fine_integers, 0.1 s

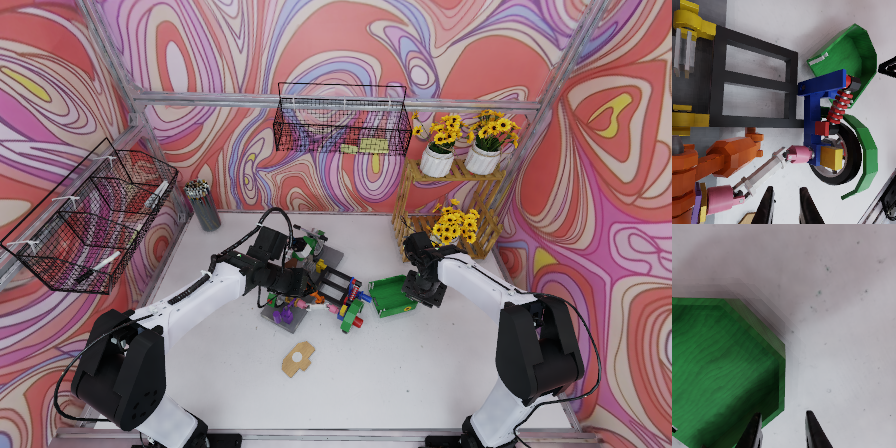R 343 -237 76, 19 -11 -98, -47 -88 1, 25. L 329 67 143, 23 -62 -75, -37 -77 53, 14. Camera -90 15 818, 70 -1 -72, 0 -100 2
34284,-23658,7616,29729,-7448,3300,2532,32877,6729,14278,24384,-3670,4586,1415

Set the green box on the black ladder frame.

34950,-23941,7900,29629,-7574,3795,2552,32868,6736,14259,24387,-3675,4582,1549
